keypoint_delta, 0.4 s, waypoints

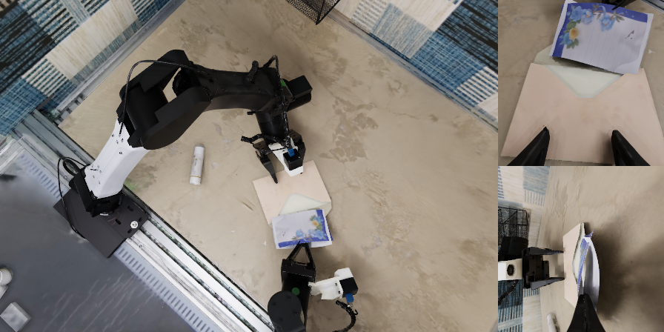R 124 721 -16, 25 45 86, 12 87 -49, 0. L 95 750 153, 32 58 -75, -92 1 -38, 60. Camera 771, 1 98 22, 100 -1 0

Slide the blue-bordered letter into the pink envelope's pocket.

R522501521460514500460506504 L497510497497510508489513503
